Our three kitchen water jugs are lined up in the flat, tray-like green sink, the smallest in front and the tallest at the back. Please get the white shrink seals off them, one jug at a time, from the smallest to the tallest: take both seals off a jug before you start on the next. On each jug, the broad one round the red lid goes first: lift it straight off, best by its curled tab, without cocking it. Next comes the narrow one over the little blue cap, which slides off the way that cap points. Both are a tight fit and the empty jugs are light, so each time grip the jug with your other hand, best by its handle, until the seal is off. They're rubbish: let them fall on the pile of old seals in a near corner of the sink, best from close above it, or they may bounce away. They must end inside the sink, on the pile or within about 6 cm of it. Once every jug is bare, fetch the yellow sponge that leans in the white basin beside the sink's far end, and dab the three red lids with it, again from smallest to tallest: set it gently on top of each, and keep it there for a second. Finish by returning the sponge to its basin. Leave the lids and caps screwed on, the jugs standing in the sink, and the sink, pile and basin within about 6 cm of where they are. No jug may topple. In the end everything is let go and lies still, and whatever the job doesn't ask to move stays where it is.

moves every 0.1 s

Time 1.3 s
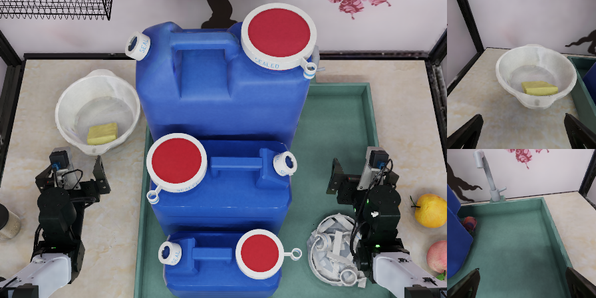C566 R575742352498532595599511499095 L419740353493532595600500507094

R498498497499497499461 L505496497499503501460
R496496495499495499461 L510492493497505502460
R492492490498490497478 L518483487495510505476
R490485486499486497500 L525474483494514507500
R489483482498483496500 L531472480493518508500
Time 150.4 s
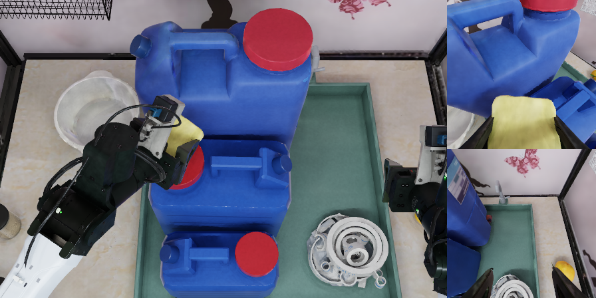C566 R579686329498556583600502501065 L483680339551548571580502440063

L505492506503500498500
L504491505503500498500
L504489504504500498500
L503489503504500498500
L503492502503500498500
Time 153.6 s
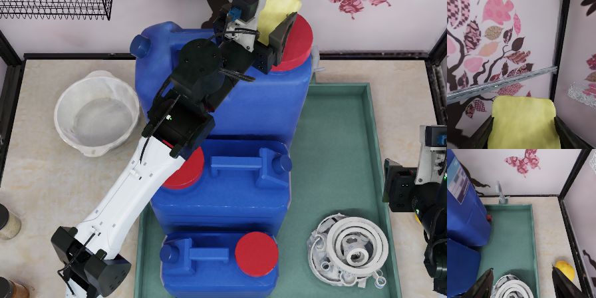C566 R579686329498556583600502501065 L523646380562487577578504438063

L504511498498501502500
L502507497
L502508497498501502500
L502509497497502503500
L503511497497502503500
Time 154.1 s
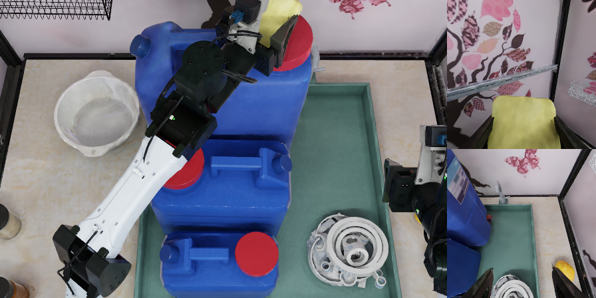C566 R579686329498556583600502501065 L524648380562487577578504438063

L503514498496501504500
L503515498496501504500
L503515498496501504500
L503515498496501504500
L502515498495501504500
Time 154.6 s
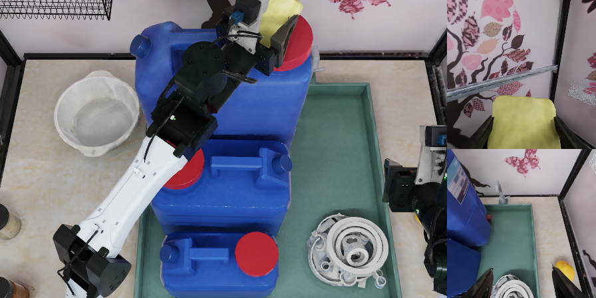C566 R579686329498556583600502501065 L524648380562486577578504438063

L502515498495501504500
L502515497495501504500
L502514498495501504500
L503514499496501504500
L504514500496501504500
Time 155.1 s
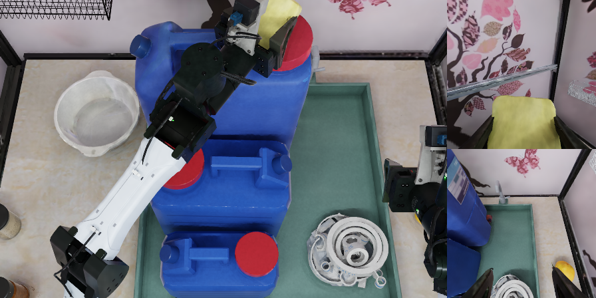C566 R579686329498556583600502501065 L523648380562487577578504438063

L504513500496501503500
L504513501496501503500
L504513502497501503500
L504512502497501503500
L504512502497501502500
L503511502497501502500
L503511503497501502500
L503511503498501502500
L503509503
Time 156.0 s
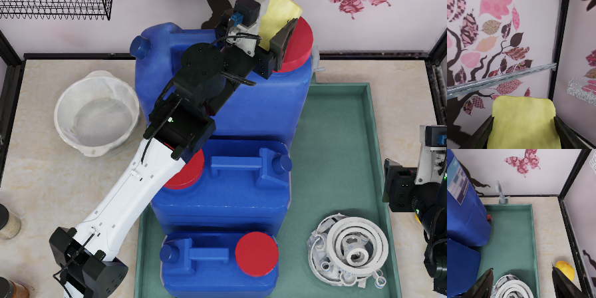C566 R579686329498556583600502501065 L524649379563489577578503437063

L502509503
L502508503
L502508503
L501507503
L501506503
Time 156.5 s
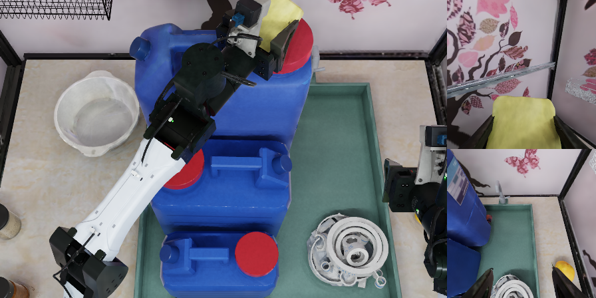C566 R579686329498556583600502501065 L524649379564489576577504436063

L500506503
L499505504
L499504504
L498503503
L498502503
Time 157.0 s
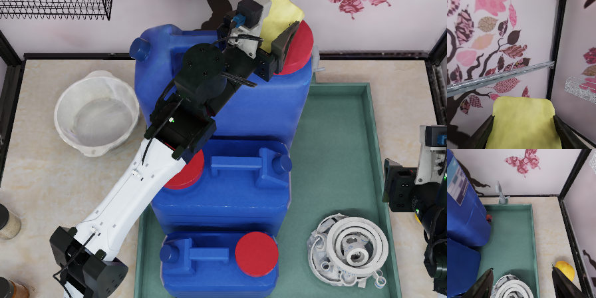C566 R579686329498556583600502501065 L525650379564490576576504435063

L498502503
L498501503
L498501503
L498501503
L499501503
L499501502
L500501502
hold
L500501501
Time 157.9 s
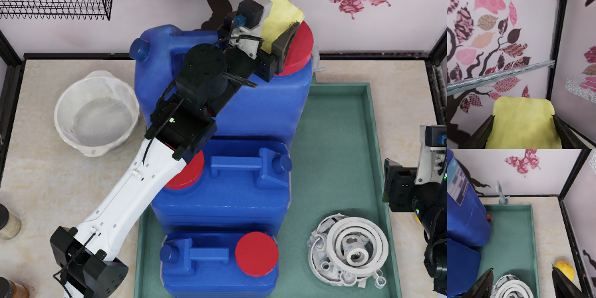C566 R579686329498556583600502501065 L525651379564491576577504436063

hold
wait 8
L499491498501500499500
L497482496503500498500
L494467492506500495500
L491452488509500493500
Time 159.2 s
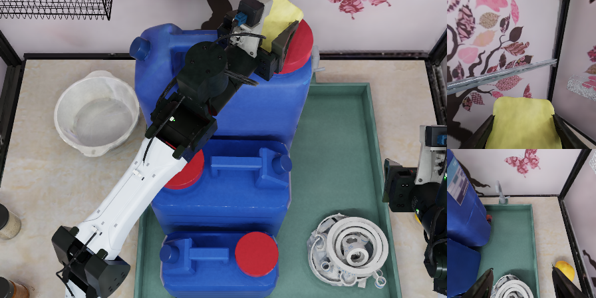C566 R579686329498556583600502501065 L524651379563492577578504437063

L492452487510501492500
L492452486511501492500
L491452484511501491500
L491451484511501491500
L491451485512501491500
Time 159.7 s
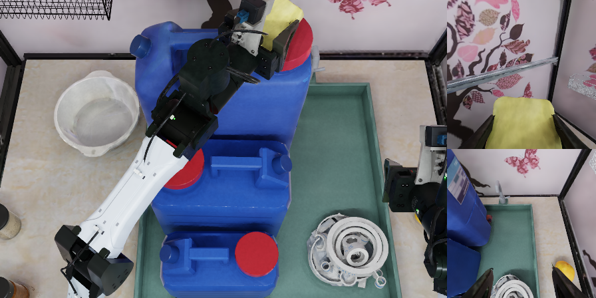C566 R579686329498556583600502501065 L525652380563495578578504437063

L490450485512501491500
L491452485512501491500
L492453486511501491500
L492456487511501492500
L493460488510501492500
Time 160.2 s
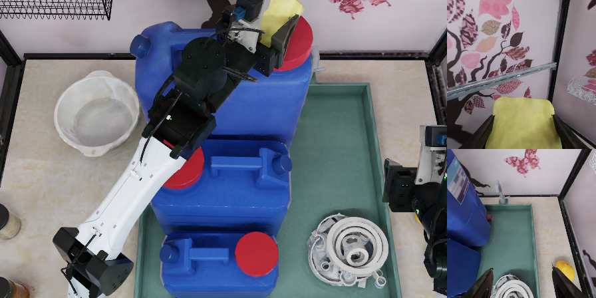C566 R579686329498556583600502501065 L524647379563491577578504437063

L495471491508501494500
L496480493505501496500
L496485494504501497500
L497488495503500498500
L498493496
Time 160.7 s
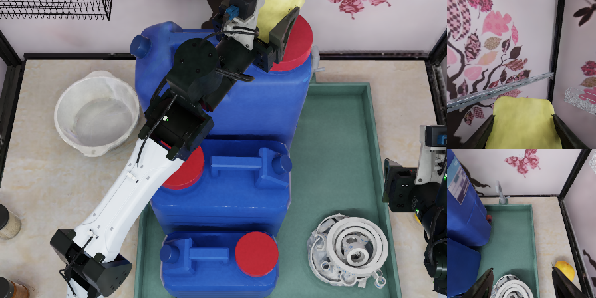C566 R579686329498556583600502501065 L523639376563481576577504437063

hold
L501507503
L502511505497500502500
L502512505497500502500
L503512505497500502500
L504511504497500502500
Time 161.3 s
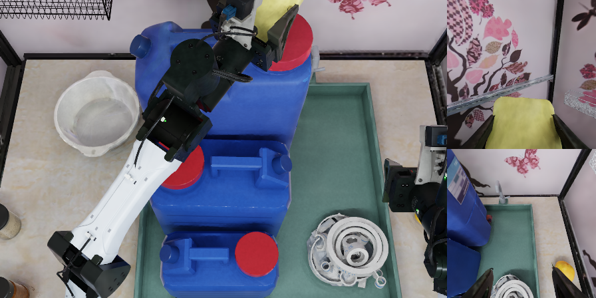C566 R579686329498556583600502501065 L522637376563480575577504437063

L503509503
L502507503
L501506503
L501505503
L502504502
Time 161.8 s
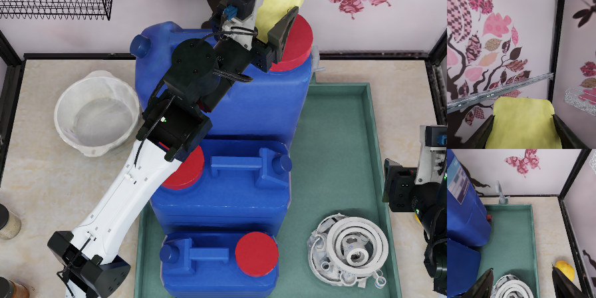C566 R579686329498556583600502501065 L522638376563482576577504437063

L502503502
L501503502
L501503503
L501502502
L501502502
hold
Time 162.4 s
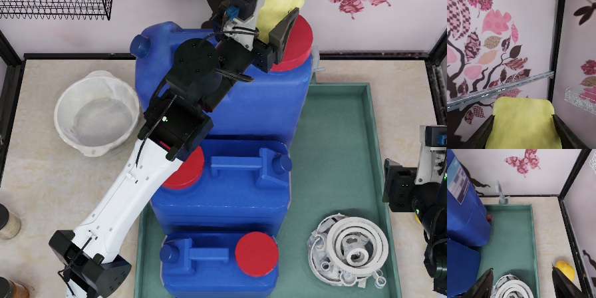C566 R579686329498556583600502501065 L523640377563483576577504437063

L500498500
L500497499
L499496499
L499497499
hold
